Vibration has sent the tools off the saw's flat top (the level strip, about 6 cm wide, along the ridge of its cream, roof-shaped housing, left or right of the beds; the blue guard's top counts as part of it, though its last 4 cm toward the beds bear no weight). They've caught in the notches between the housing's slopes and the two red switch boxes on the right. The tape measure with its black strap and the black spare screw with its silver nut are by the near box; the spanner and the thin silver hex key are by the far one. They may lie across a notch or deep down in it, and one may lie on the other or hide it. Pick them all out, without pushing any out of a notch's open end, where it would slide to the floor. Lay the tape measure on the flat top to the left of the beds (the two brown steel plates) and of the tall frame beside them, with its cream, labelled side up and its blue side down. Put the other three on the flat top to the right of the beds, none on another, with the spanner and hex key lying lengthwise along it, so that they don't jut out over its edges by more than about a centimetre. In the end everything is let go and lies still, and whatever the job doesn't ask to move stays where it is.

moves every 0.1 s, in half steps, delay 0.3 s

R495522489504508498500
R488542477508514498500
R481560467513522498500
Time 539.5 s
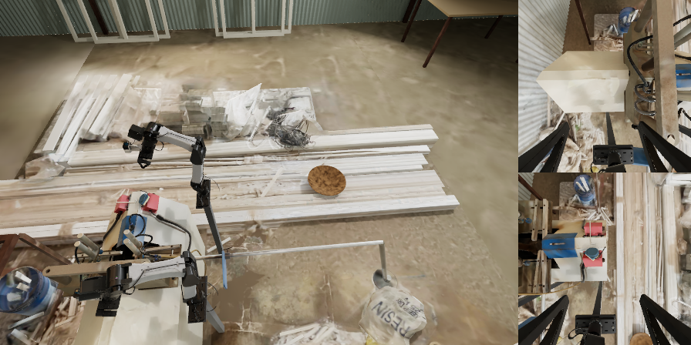C552 R343781488455589496492500600095 L356780310453588497492500600095

R475558468517530503500
R470552475519536506500
R466552477520540508495
R463556480520544508495
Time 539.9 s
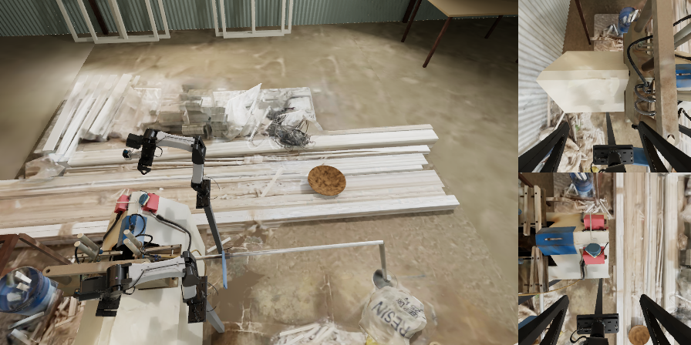C552 R342792481461592502494495600095 L356780310453588497492500600095

R462564479519544506500
R462568479519544506500
R464566478519542506500
R466562477519540506500
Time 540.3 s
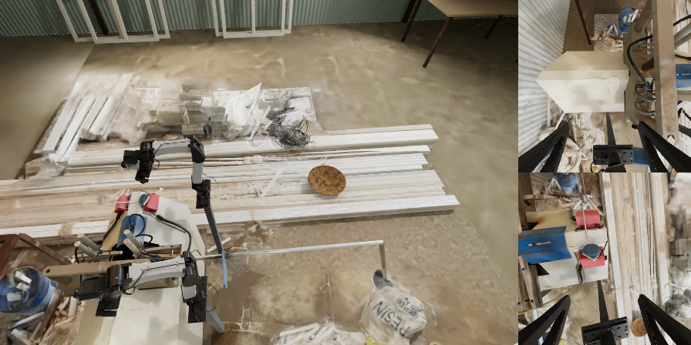C552 R339802475464592517508485599090 L356780310453588497492500600095

R470564475521540505500
R471566474521540505500
R474566475521538505500
R474562475521538505494
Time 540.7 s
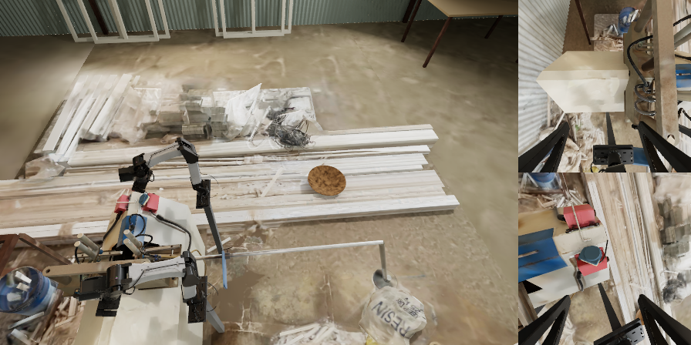C552 R334814469469590530522476594090 L356780310453588497492500600095

R470558472521538507494
R469552469520536508500
R479528484515528508500
R487526502514522506500
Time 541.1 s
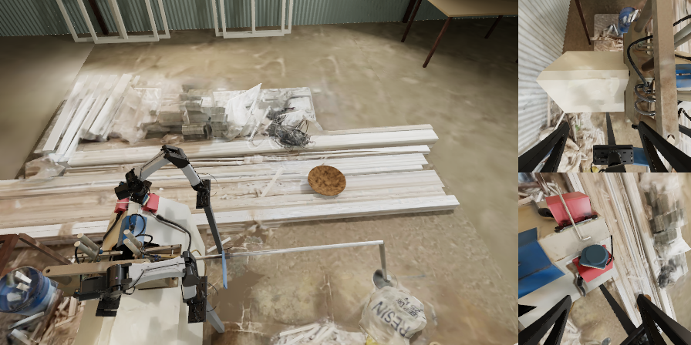C552 R331828463478587543536466587085 L356780310453588497492500600095

R491522513513518504500
R489528514514514502500
R488530513513512503500
R487522515511508504500
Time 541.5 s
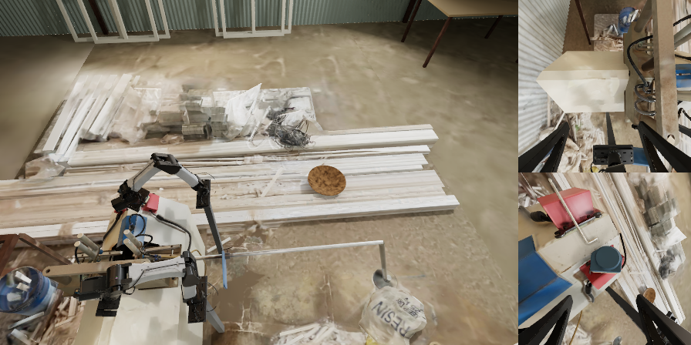C552 R328836459481585549546464581085 L356780310453588497492500600095

R487512518509506504500
R490510521509504504500
R493514526510502502500
R498516528509502500500
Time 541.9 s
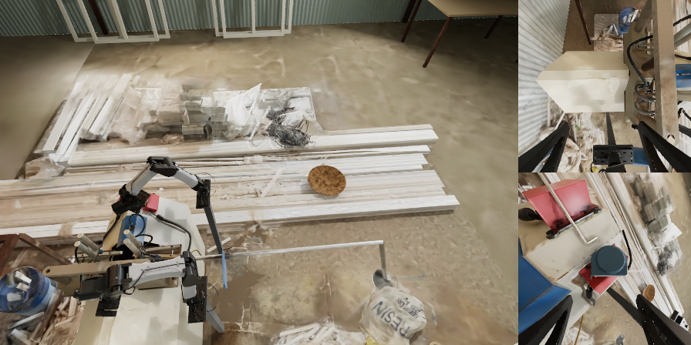C552 R327841459483584551549462579085 L356780310453588497492500600095

R500518527510500497500
R500516527510500497500
R500512522510498497500
R503508519512498496500
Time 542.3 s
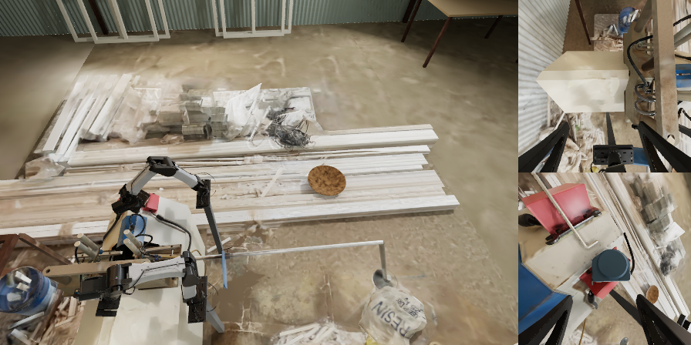C552 R326843461482584551551464578085 L356780310453588497492500600095

R504504516512498496500
R504502516511500495500
R504502518511500495500
R504502518511500495500
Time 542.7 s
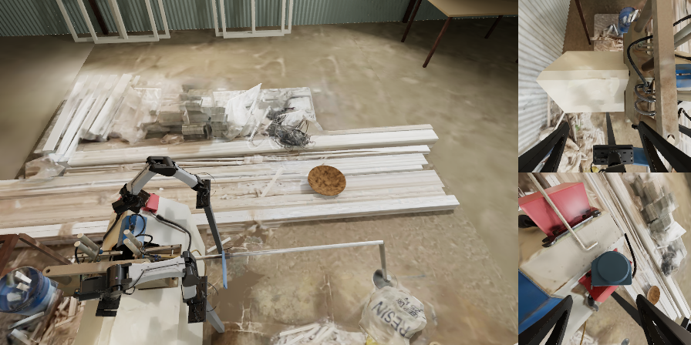C552 R325844462481584551551464578085 L356780310453588497492500600095

R504500516511498495500
R505500515509498496500
R505500515509498496500
R505500515510500497500
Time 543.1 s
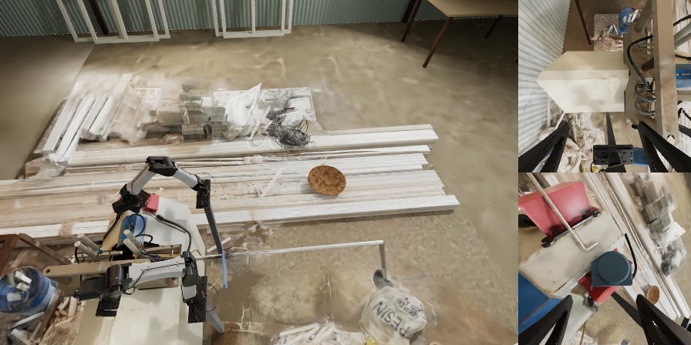C552 R325844462482584551551464578085 L356780310453588497492500600095

R505500515510500497500
R506500517511500495500
R506500517511500495500
R506500517511500495500
R506500517511500495500
R506500517511500495500
R506500517511500495500
R505498515509500496500
R505496511507500496500
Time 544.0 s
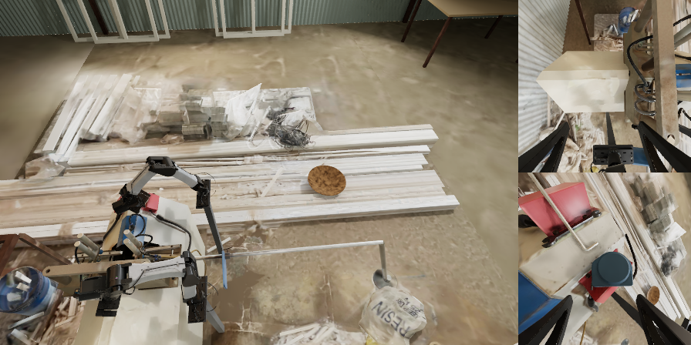C552 R325844462482584551551463578085 L356780310453588497492500600095

R503496505
R502496504
hold
hold
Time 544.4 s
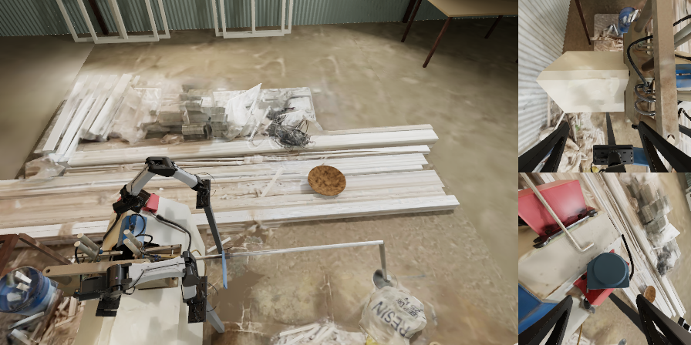C552 R326845463483582554550460577085 L356780310453588497492500600095

hold
R499502507500498504500
R499508512499498507500
R500516518496498511500
R495512516494498514500
R484506513493496517500
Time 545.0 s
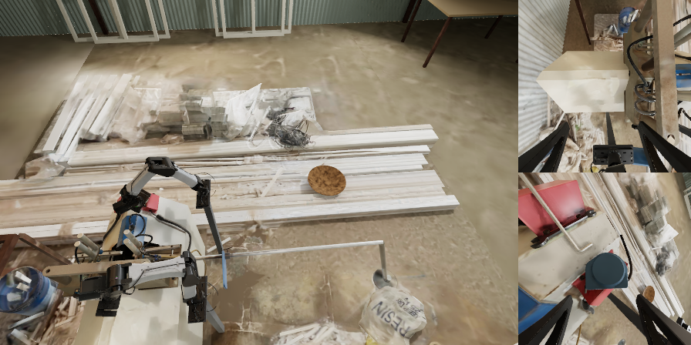C552 R326846465483582555550459576085 L356780310453588497492500600095

R476498505491496518500
R475496504492498515500
R480494501493498513500
R485494501495498512500
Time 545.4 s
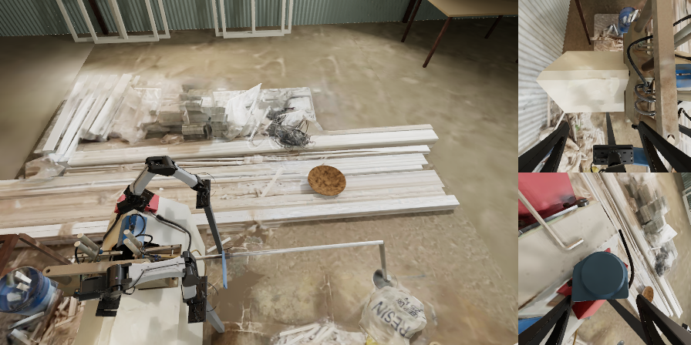C552 R327851468483582555550459577085 L356780310453588497492500600095

R487498502496498509500
R488500504496498509500
R487500504496498509500
R490500503497498508500
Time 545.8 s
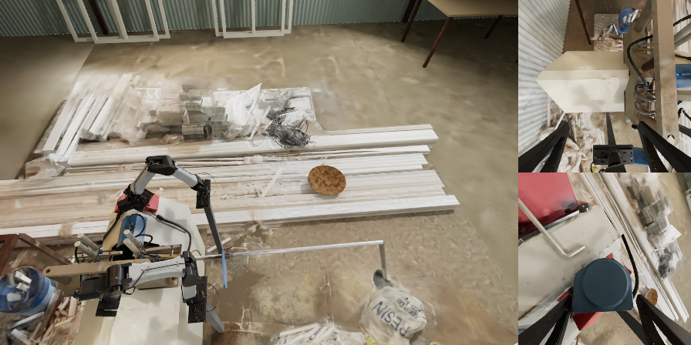C552 R326852469481582554550461577085 L356780310453588497492500600095

R490496498496498506500
R492492497496498506500
R494492496496500506500
R494492496496500506460
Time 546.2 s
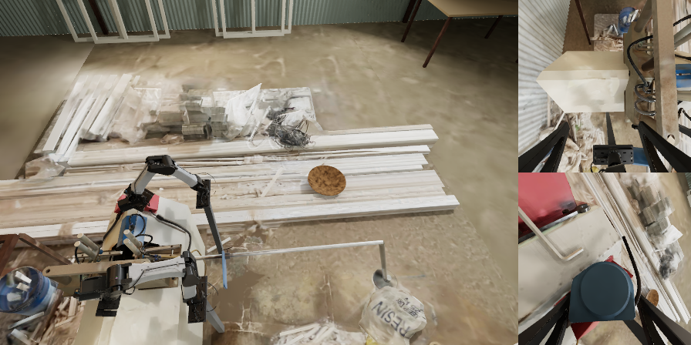C552 R325853470480582554550462578085 L356780310453588497492500600095

R494492496496500506460
R494492496496500506460
R494492496496500506460
R494492496496500506460
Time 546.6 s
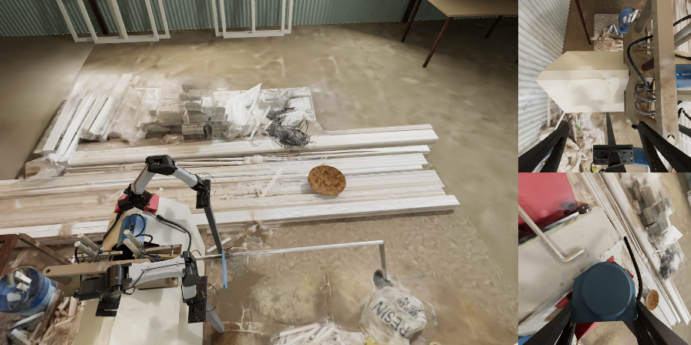C552 R325853470480582553550462578063 L356780310453588497492500600095

R494492496496500506460
R494492496496500506490
R494492496496500506490
R495492498498500505490
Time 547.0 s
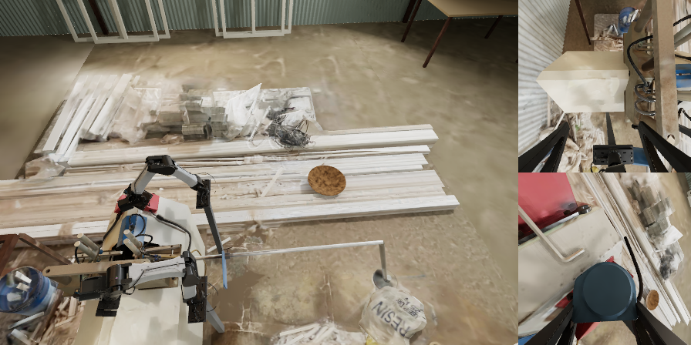C552 R325853470480582553550462578063 L356780310453588497492500600095

R496492497
R496492497
R496492497
R496492497
R496492497
R496492497
R496492497
R496492497
R497494499
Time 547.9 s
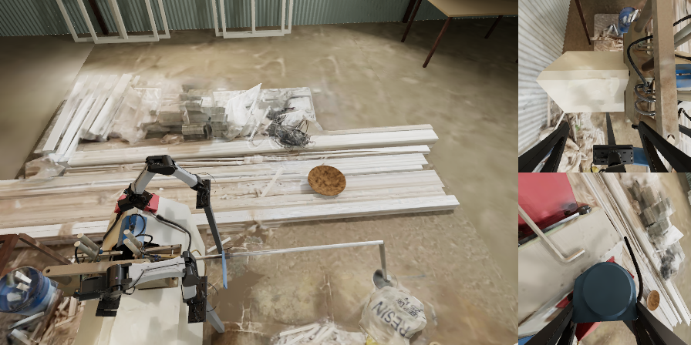C552 R325853470479582553550463578063 L356780310453588497492500600095

hold
hold
hold
hold
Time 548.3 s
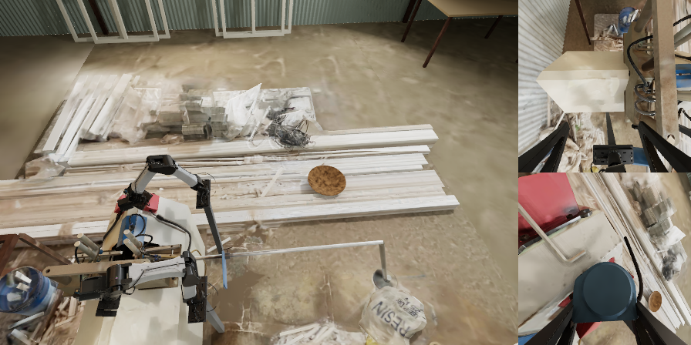C552 R324852470478582553551464578063 L356780310453588497492500600095

R503474496
R504448491
R500420487496500500490
R493402481490500503490
R493412481489500501490
R491422482481502498490
R486430485473502496490
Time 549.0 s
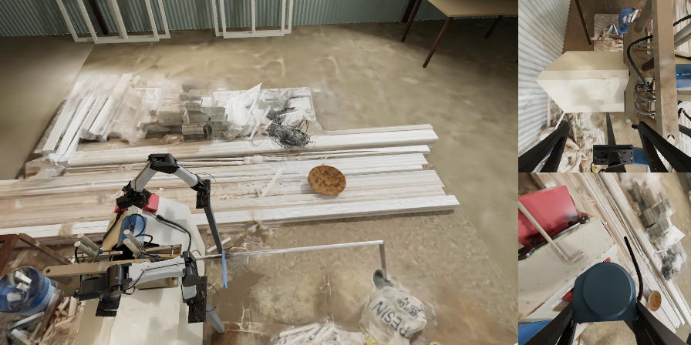C552 R323843469476582552552466578063 L356780310453588497492500600095

R481434485469502496490
R479426488465500497490
R479420484462496499490
R481424480462494501490
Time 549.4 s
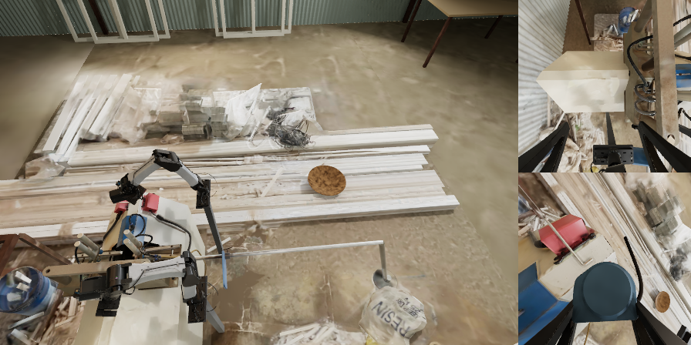C552 R319830467474586544555476580063 L356780310453588497492500600095

R484420481463492503490
R487418482463492503490
R487412482462490505490
R490406485462488508490
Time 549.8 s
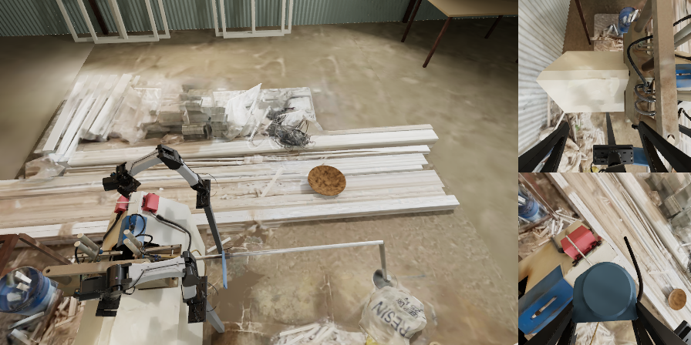C552 R315818467471591530556491582063 L356780310453588497492500600095

R496404484462486510490
R498404483463486512490
R499430480470488508490
R502430481473486509490 L501498511505502502500
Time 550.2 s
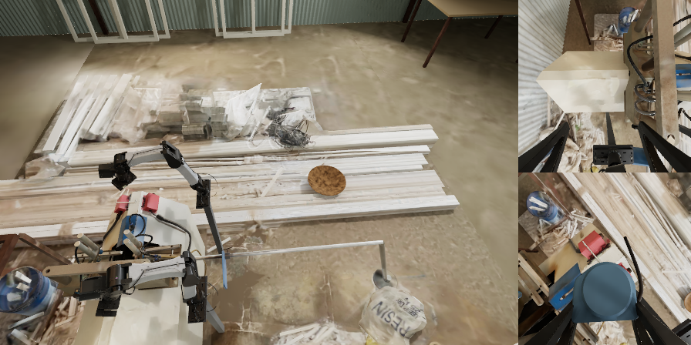C552 R313804467466593515555507583063 L356780310453588497492500600095

R504426482472484512490 L502496521509502504500
R504408487470484515490 L503494532514504506500
R502422486474486515490 L504492530513504507500
R508418485475484517490 L504482545519506511500
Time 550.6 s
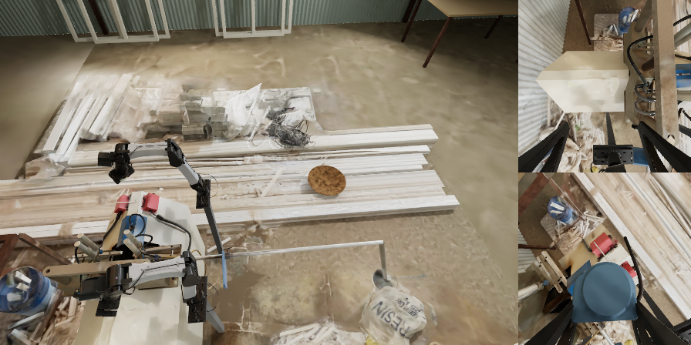C552 R313794467462592504553518583063 L356780311453588497492499600095

R513418482475482517490 L506478557523508515500
R514406484472482521490 L507476568529510517500
R510422484476484519490 L505478555523508515500
R516420474474482520490 L502476557526508516500
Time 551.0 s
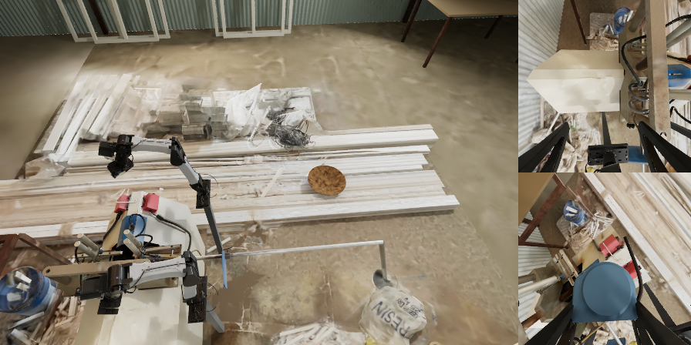C552 R314782468456589494549530582063 L356780315452587504494492599095

R521418465471480519490 L498476564529508517500
R519410462468478521490 L502476571531510518500
R518424437462480514490 L501470578535510521495
R519448412458480505490 L503466581537510524495
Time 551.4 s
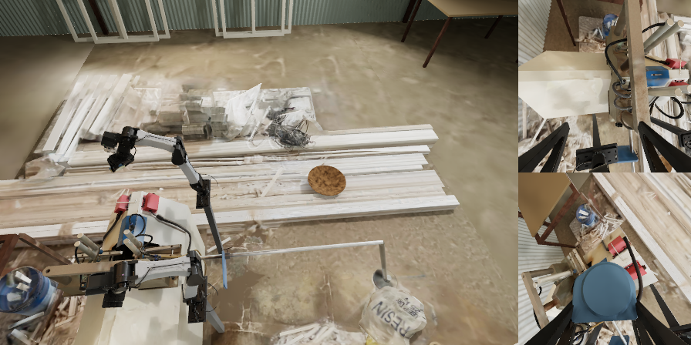C552 R317771468449585484544541580063 L358779323448584516497480598095

R514470408459482498490 L501466573534510523500
R513482395459482494490 L498466572534510523500
R512484394457486490490 L496462573536510522500
R510488394459486489490 L497464571535510521500
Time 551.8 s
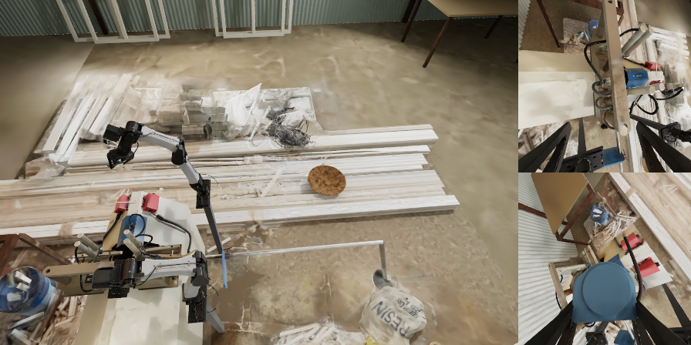C552 R321763461447580470538553575063 L359778334444577530503465594090

R513490391459488485490 L498462572536510522500
R513494391458488483490 L499460574536510522500
R510492394459488485490 L499460570534510523500
R514494394460488482490 L497456571536510522500
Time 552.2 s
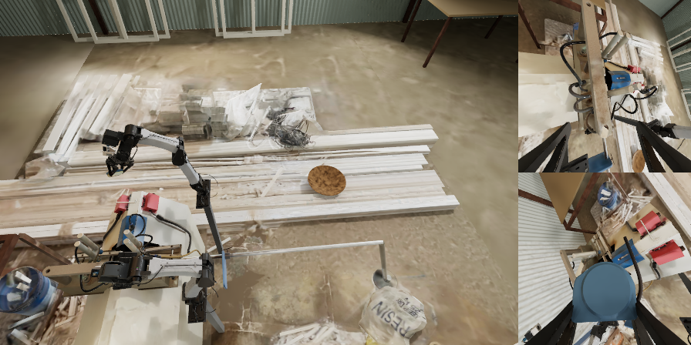C552 R325763448454578457540561569063 L360776343441568543508452587090

R519488394460488482490 L496454572537508524500
R521482398462488483490 L496454569536508522500
R527482397462488481490 L498450568537508524494
R531484397462488479490 L496446569538508526494
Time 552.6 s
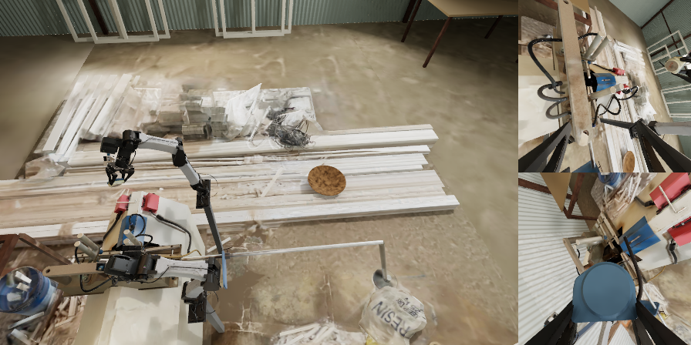C552 R329765435465576446545564562063 L361775354439557555515440579090

R530488404464488478490 L496448564536508527500
R538482405465486475490 L496446564538508526500
R543478407464486473490 L496442563538504528500
R542478410468486476490 L496442558536504527500
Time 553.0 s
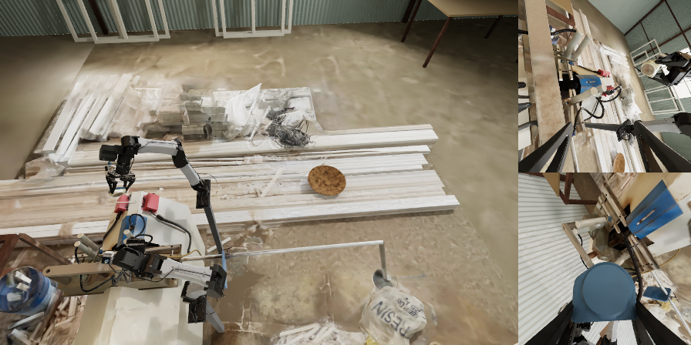C552 R335766423476574437552565556063 L362774365440544566523430568084

R546484412469486473490 L492440560536502527500
R544484418470486472490 L487438558536500527500
R543484425473486473490 L487440555533500526500
R535478436474488479490 L486442543530498523500
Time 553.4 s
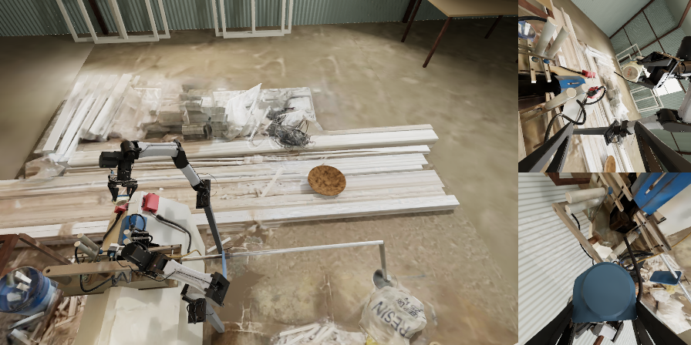C552 R342766413487570430559562551063 L363773376441531575530422555084

R528482444478488482490 L479446533523496520500
R522484451479490486490 L478454527518496518500
R520482454480488487490 L478462522514498515500
R517484458481488489490 L482468518511498513500
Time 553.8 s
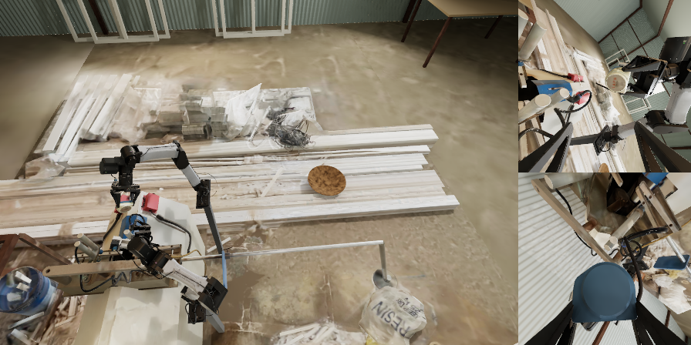C552 R348766406497567426565558549063 L362770384441519579535418546084

R516482461480488492490 L486470516508498512500
R514484462482488491490 L491470518508500512500
R516484461482488491490 L490470516508500512500
R517482462481488494490 L488468517508500512500
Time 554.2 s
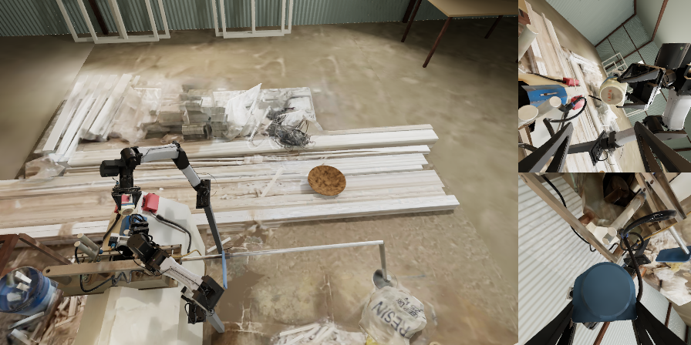C552 R351766403500566424568555548063 L359770387440515579536418544084

R513482464482488496490 L493468513508498512500
R510482470483488497490 L497466508508498512500
R507478474484490499490 L499464503508498512500
R506478477484490499490 L498464501508500512500
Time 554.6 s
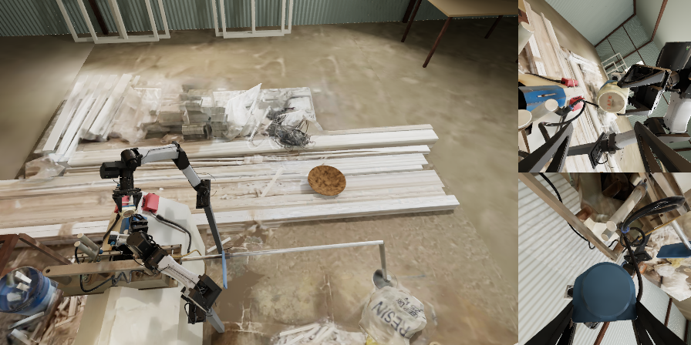C552 R352767401503565424570553548063 L358770390440515579536418543084

R506478477484490499490 L500466500505500511500
R506478477484490499490 L500468500505500511500
R506478477485488501490 L501468502505500511500
R506478477485488501490 L500468500505500511500
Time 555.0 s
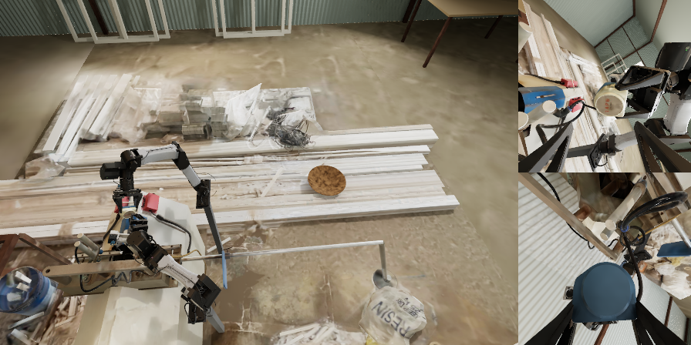C552 R353767401504565424570553548063 L358770390440514579537418543084

R506478477485488501490 L500468500505500511500
R506478477485488501490 L501468502505500511500
R506478477485488501490 L500468500505500511500
R506478477485488501490 L500468500505500511500
R504480478485490501490 L501468502505500511500
R502486481487492502490 L501468502505500511500
R500494487494494501490 L501468502505500511500
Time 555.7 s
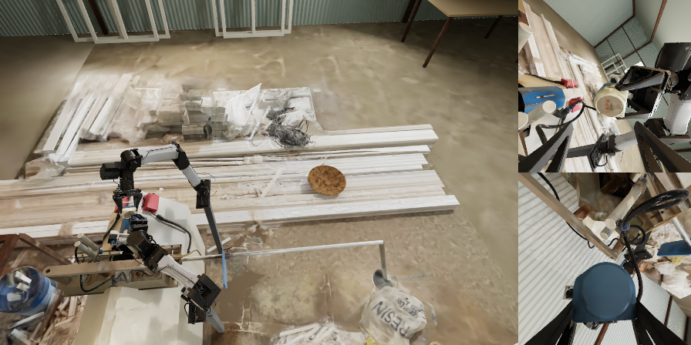C552 R353766400505563423570553548063 L358770390440514579537418543084

R500500491 L501468502505500511500
R500502491 L501468502505500511500
R499504494 L501470502505500511500
R499504494 L500474500504500509500
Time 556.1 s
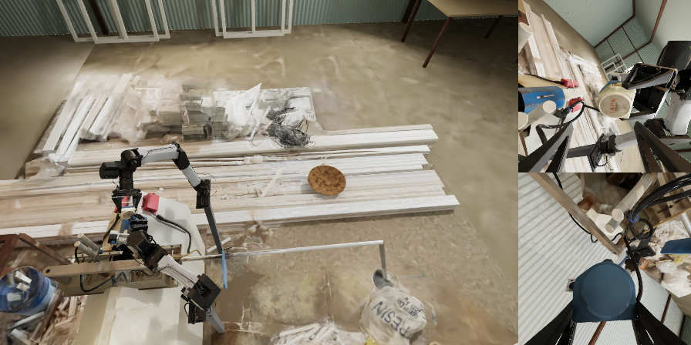C552 R353764399506560420568556547063 L358770390440514579537418543084

R497504495 L500478500504500507500
R497504495 L502484499
R497504495 L502486499
R497504495 L502486499
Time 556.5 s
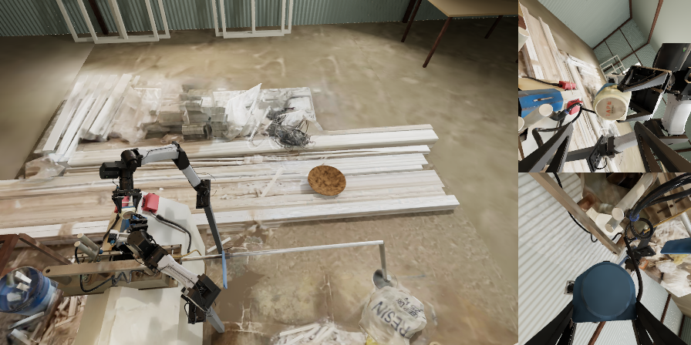C552 R354764398506560420568556547063 L357768390439511579539418542084

R497504495 L502488499
R497504495 L502488499
R497502495 L502488499
L502488499
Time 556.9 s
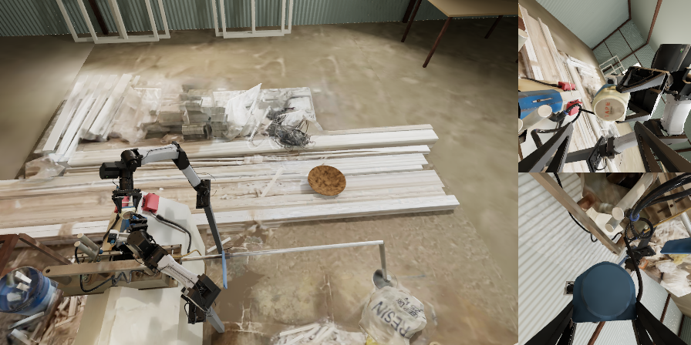C552 R354764398506560420568556547063 L357767390439511579539418542084

L502488499
L502488499
L502490499
L502492499
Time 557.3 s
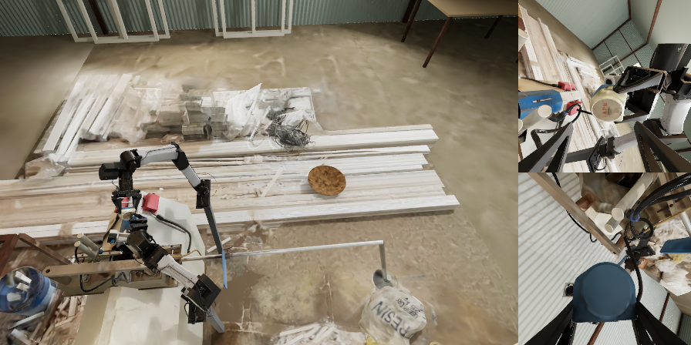C552 R353764398507560420568556548063 L357767390439510579540418541084

L502496499
hold
hold
L494494505500504504500
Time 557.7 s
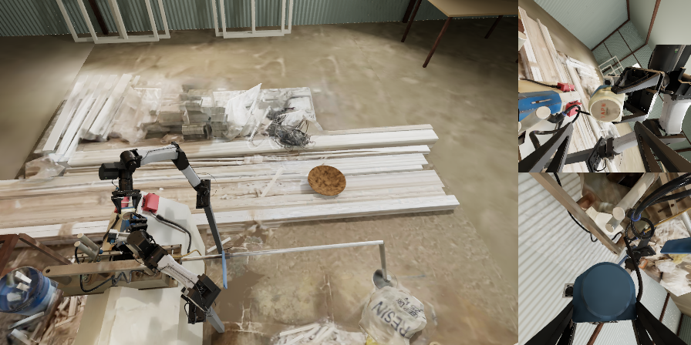C552 R353764398507559420568556548063 L357766390439509579541418541084

L485492510500508509500
L474492520500510509500
L471498528499510507500
L478502522498508505500
L483502520499506503500
L485500519
L484502521
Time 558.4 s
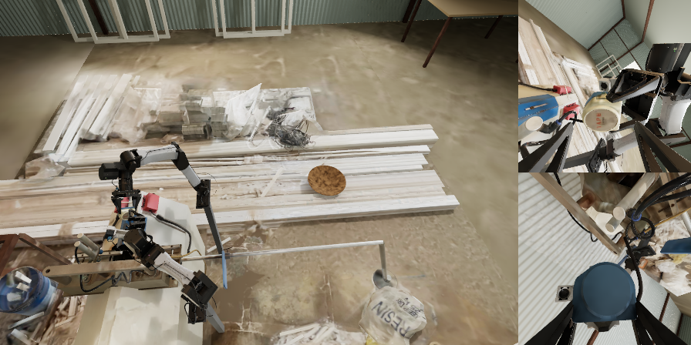C552 R353764398507559420568556548063 L354765394442507581545420539084

L487506518
L487510515
L488508517
L485508519
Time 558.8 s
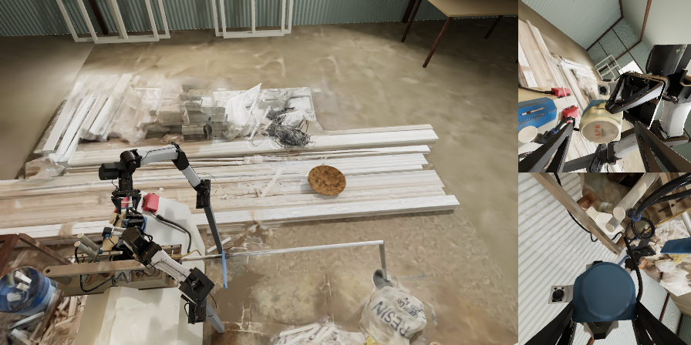C552 R353764398507559420568556548063 L352764396442506582547420539084

L486508521
L488508513
L492508506
L493508504499498498491
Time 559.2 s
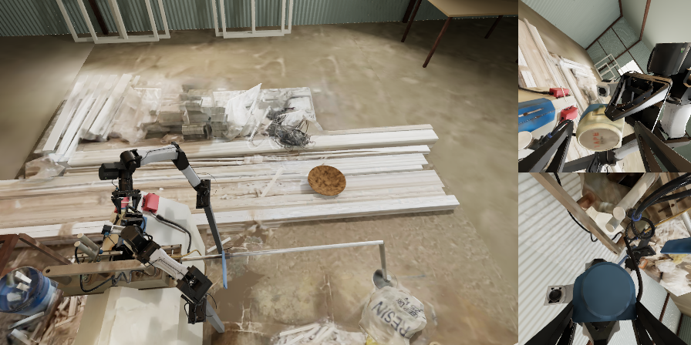C552 R353764398507559420568556548063 L350764398443506582547421538084

L493510504499498498491
L493510504499498498482
L495510503499500498482
L496510504499500498482
